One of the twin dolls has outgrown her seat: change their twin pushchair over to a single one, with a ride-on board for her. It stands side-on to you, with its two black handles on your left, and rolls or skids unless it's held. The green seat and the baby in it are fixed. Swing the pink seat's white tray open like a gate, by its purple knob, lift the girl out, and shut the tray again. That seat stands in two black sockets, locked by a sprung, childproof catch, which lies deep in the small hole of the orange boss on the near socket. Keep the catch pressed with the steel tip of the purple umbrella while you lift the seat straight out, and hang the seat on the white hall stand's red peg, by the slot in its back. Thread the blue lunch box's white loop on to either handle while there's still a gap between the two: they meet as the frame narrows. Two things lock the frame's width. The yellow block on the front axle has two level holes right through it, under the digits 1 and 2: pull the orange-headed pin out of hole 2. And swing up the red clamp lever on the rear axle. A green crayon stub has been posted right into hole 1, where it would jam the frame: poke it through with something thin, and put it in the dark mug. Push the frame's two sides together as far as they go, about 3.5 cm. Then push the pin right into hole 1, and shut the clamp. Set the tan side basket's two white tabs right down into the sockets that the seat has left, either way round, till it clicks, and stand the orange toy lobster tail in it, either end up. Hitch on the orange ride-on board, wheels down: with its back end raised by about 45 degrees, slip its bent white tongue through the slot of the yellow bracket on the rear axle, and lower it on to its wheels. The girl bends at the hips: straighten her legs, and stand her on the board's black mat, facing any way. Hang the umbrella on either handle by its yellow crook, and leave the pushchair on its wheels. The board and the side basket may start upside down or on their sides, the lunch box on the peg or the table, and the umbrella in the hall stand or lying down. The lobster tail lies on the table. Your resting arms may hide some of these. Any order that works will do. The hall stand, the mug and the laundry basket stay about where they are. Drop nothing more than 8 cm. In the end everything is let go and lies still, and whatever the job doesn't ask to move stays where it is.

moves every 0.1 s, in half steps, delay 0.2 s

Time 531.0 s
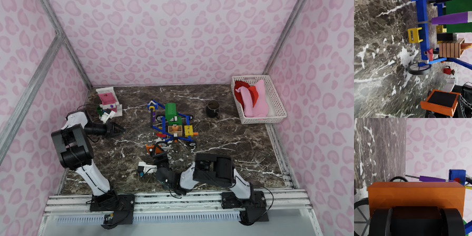C557 R467729351464506593496400505068 L427724372582554518555416498031

R502478509503508510490 L516492487440474489500
R502478509503508510490 L520490484440474489500
R503482507503508507490 L522488482440474489500
R503482507503508507490 L521486481441474491500
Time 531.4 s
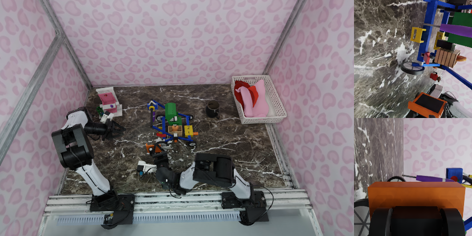C557 R467727351465505593498400505068 L428724371583554516549417526031

R503482507503508507490 L521484478441474491500
R502482509502508509490 L522482477443474492500
R502482509502508509490 L524480473443474492500
R502486506502506506490 L525478467444474494500
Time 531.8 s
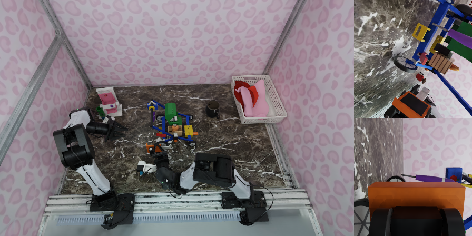C557 R467727352465505594498400504068 L431724369583554512541425553031

R504490505502504506490 L527480463441474494500
R504490505502504506490 L527484457439474495500
R504492505501504504490 L528488455438474493500
R504494505 L528490452438474493500
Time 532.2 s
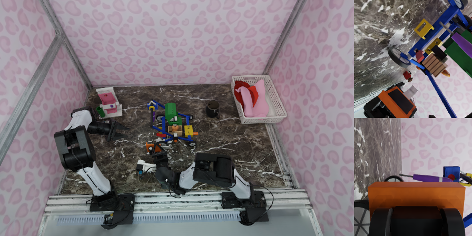C557 R467726352466504594500400504068 L434722366584554510531439573031

R504494505 L527490450438474493500
R504494505 L527488450438474493500
R504494505 L528488449439474495500
R504494505 L528488449439474495500
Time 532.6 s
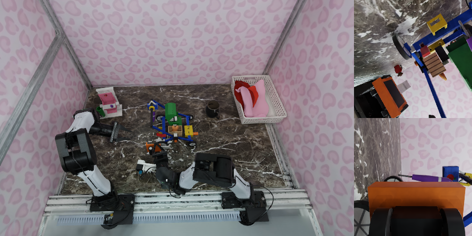C557 R467726352466504594500400504068 L439721360584553506518461590031

R504494505 L530488448438474493500
R504494505 L528490452441476494500
R501494504 L528490455444478494500
R501494504 L522490464457482494500
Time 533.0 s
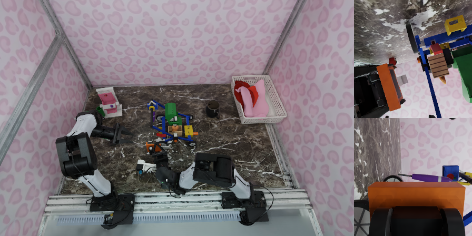C557 R467726352467504594500400504068 L442719355585553504508481598031

R500496503 L522492470468488495500
R501498502 L521496475476492496500
R501498502 L525498480483494495500
L523500484486494496500
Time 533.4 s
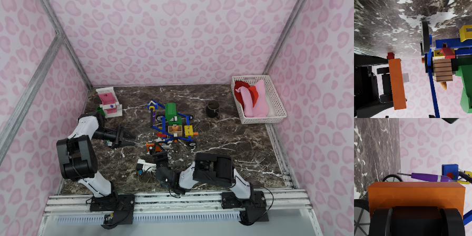C557 R467725352467503594501400504068 L445719352585553501500498600031

L518498488489494496500
L518496491492496496500
L517498492493496495500
L515496490496498495500
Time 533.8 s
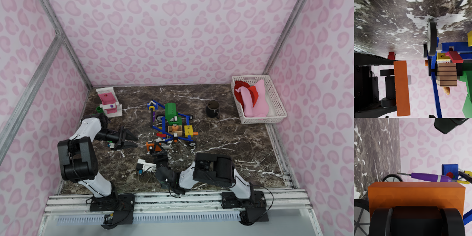C557 R467725352468503595501400504068 L448720350585553500499503600031

L510494490496498495500
L508490491496498495500
L507490489495498497500
L507490489493498495500
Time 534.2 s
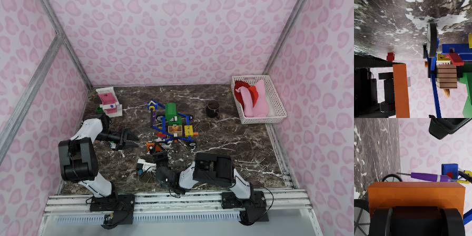C557 R468725352468503595501400504068 L449721351585553500498503600031

L507490487495500497500
L507490487496500495500
L507490487496500495500
L506490488496500495500
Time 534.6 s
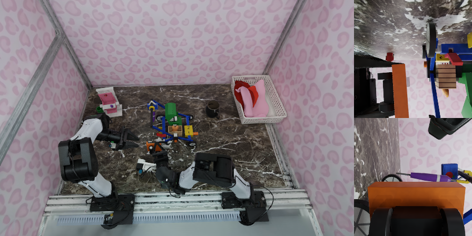C557 R468725352468503595501400504068 L449721351585553500498503600031

L506490488496500495500
L507490487496500495500
L506490488496500495500
L506490488496500495500
L507490487496500495500
L507490487496500495500
L506490488496500495500
L506490488495500497500
L507490487495500497500
L506490488496500495500
L506490488496500495500
L506490488495500497500
L506490488495500497500
L506490488496500495500
L506490488496500495500
L506490488495500497500
L519498485493498495509
L530506483494498492509
L537512483494498492509
L537512488495496494500
L533508496496496495500
L530504499499496496500
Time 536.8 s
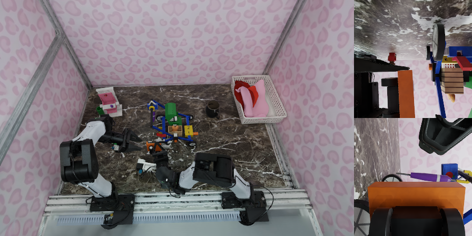C557 R468725352468503595501400504068 L454724349586552499498505600044

L521500501498496494500
L519500498496496495500
L517500496496496495500
L518500493
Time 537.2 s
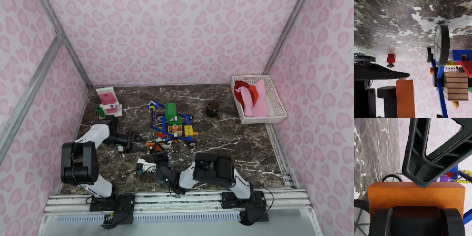C557 R468725352468503595501400504068 L457726349586552500497504600044

L518500493
L516500495
L515498493
L512496493
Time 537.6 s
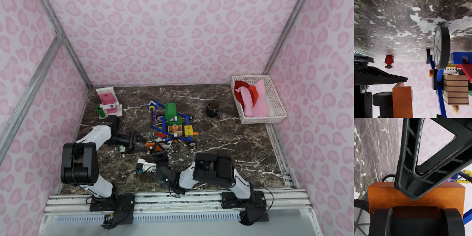C557 R468725352468503595501400504068 L459727349586552500497505600044

L508492494
L507492492
L505492491
L504492489
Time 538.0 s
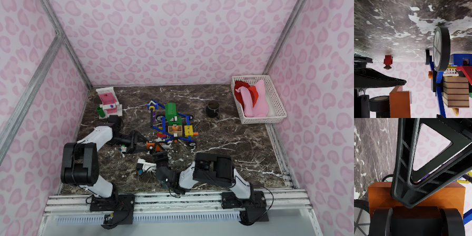C557 R468725352468503595501400504068 L460727350586552501496505600044

L504492489
L506492488
L506492488
L504492489
L506492488
L506492488
L506492488
L506492488
L506492488
L504494489
L501498492
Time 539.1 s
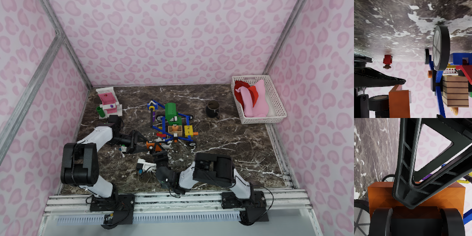C557 R468725352468503595501400504068 L461727350586551501496505600044

L499500493
L499500493
L499500493
L501500494
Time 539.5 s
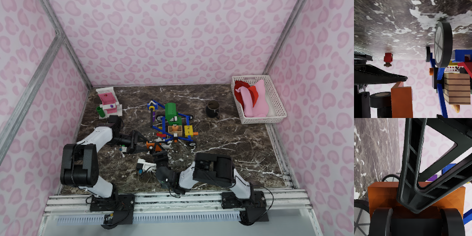C557 R468725352468503595501400504068 L461726349587550501496505600044

L501500494
L499500493
L499500493
L501500494
L501500494
L501500494
L499502496
L498502494
L498502494
L499500496
L499500496
L499502496
L499502496
L499500496
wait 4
L499500498500500500460
L499500498500500500460
L499500498500500500477
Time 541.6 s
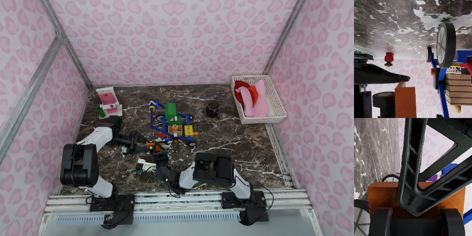C557 R468725352468503595501400504068 L461726349587550500496506600033

L500502500500500500485
L500500500501500502485
L500500500501500502485
R500500500500500500517
R500500500500500500517
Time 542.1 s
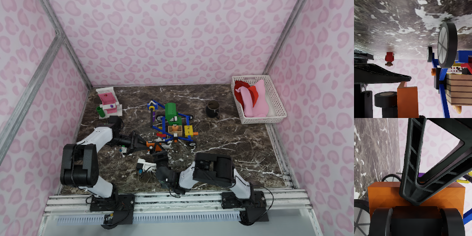C557 R468725353468503595501400504068 L461726348587550500496506600016

R500500500500500500515
hold
hold
hold
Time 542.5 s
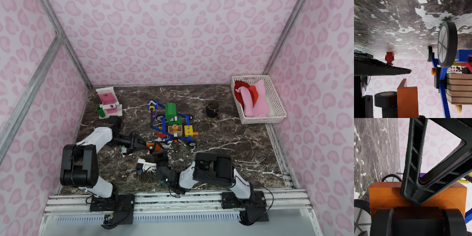C557 R468725353468503595501400504083 L461726348587550500496506600016

R506498479
R511498463
R514498460
R513490456
R514486463
R516486469
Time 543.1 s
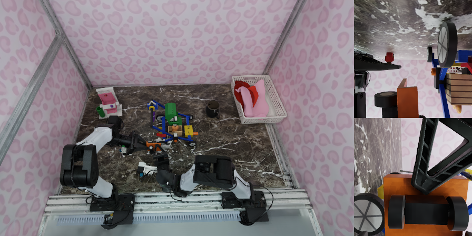C557 R469726348467504594500400504083 L461726348586550500496506600016

R514490476
R514492479
R513492482
R514492479
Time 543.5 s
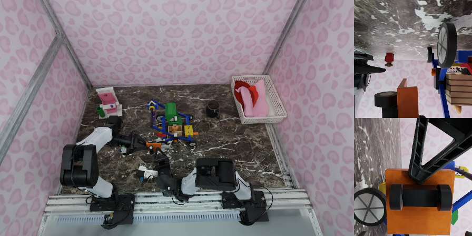C557 R470725344467503594501400504083 L461726348586551500496506600016

R511492481
R509492482
R509494485
R508494488
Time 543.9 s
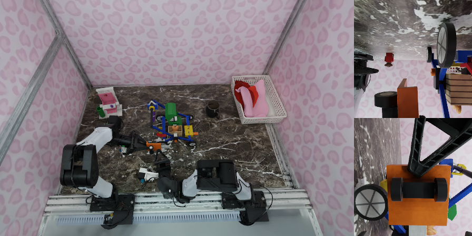C557 R471725342467503594502400503083 L461726349586551500496506600016

R508496491
R508496494
R508496494
R506496495
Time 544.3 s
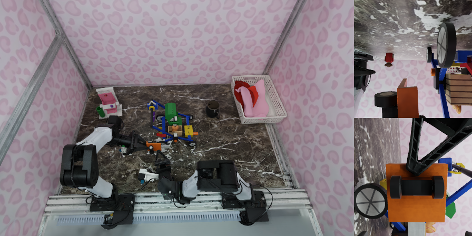C557 R471725341468503595502400503083 L461726349586551500496506600016

R505496493
R505498493
R505496493
R505496493
R505498493
R505498493
R505498493
R505498493
R505498493
R503496495
R503498497
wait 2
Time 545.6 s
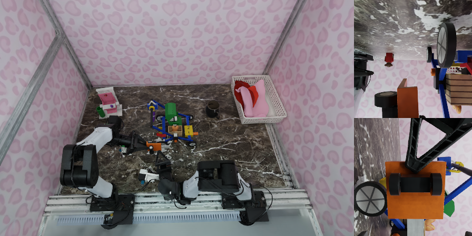C557 R472724340468502595502400503083 L461726349586551500496506600016

hold
L478488510514506504490
L454476522527512511490
L435462531538518515490
L428458535543520519490
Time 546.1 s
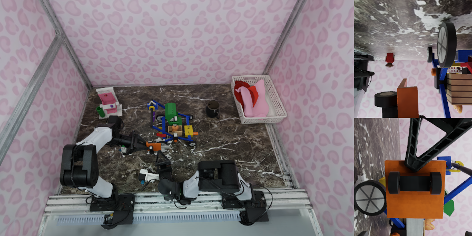C557 R472724340468503595502400503083 L460726349586551501497503600016

L429462524543524522490
L430466518540526521490
L430466518540526524490
L427466521542526523490
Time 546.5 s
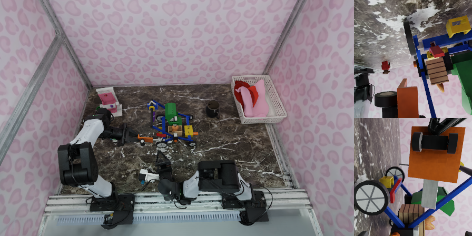C557 R472724340468503595501400503083 L449719357581558508504479598016

L432468521542526523490
L435470521542526523490
L446480523543526522490
L453486525544526523490
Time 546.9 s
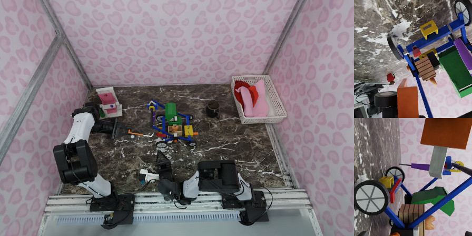C557 R472724340468503595501400503083 L437714363576564515517459590016

L466496528544526523490
L472502535547524524490
L480510542551524525490
L485516545554522526490
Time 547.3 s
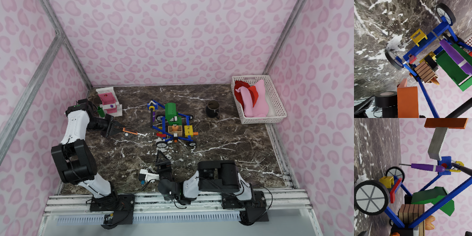C557 R472724340468503595501400503083 L431712368571567521532443575016

L497528544556522524490
L507528543557522526490
L516528549563522527490
L521528555565522527490
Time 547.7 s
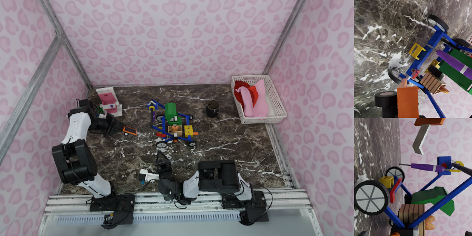C557 R472724340468503595501400503083 L430718372567569528544433559016

L522530559565520527490
L519524562564518525490
L508508558556512522490
L504500556552510520490
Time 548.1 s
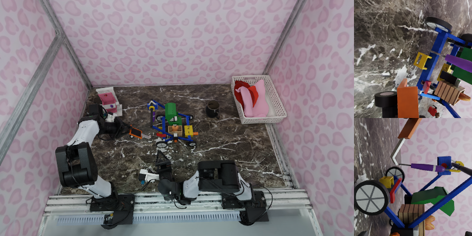C557 R472724340468503595501400503083 L436726375565568533555427541016

L504494553549508520490
L506496546545508518490
L504494540538508515490
L500490538536506512490
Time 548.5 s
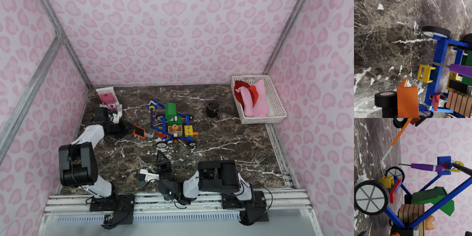C557 R472724340468503595501400503083 L438730380563566541561426526016

L499490537533506512490
L501496533530506512490
L501498530527506511490
L501500530526504510490
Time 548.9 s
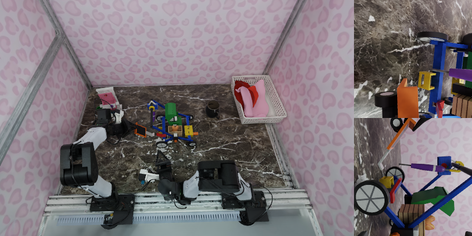C557 R472724340468503595501400503083 L440731383562564546565426516016

L500502528523504510490
L497500525520502509490
L496496524518502509490
L494494521516502507490
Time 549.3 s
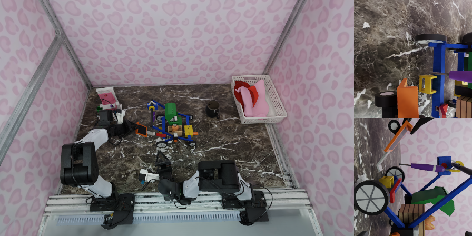C557 R472724340468503595501400503083 L441732384562563548566426511016

L495494519515502506490
L494494518512500506490
L494494518512500506490
L494496518512500506490
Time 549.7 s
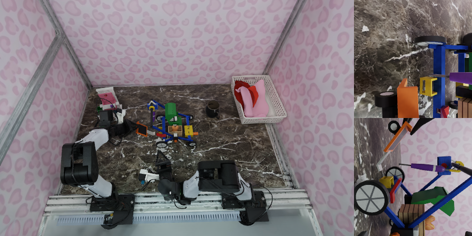C557 R472724340468503595501400503083 L441732385561562549567426509016

L495494517512500506490
L495494517512500506490
L494496515511500504490
L493494516511500504490
L494494518511500504490
L495494517511500504490
L495494517511500504490
L494494518511500504490
L494494518511500504490
L494494518511500504490
L494494518511500504490
L494494518511500504490
L494494515511500504490
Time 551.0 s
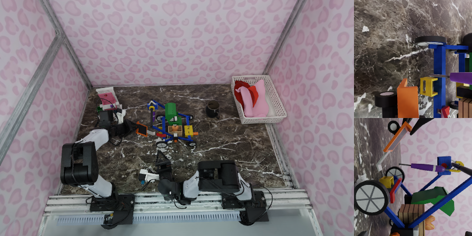C557 R472724340468503595502400503083 L441732385561562549567427509016

L496494511508500504490
L498496507505502503490
L498498504
L497498503
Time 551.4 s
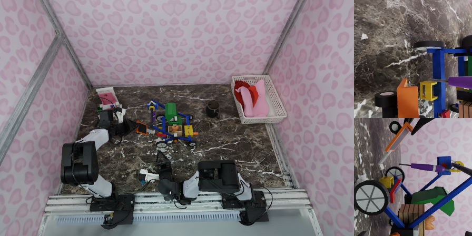C557 R472724340468503595502400503083 L441732386561561551568427506016

L498498504
L500498503
hold
L500496503
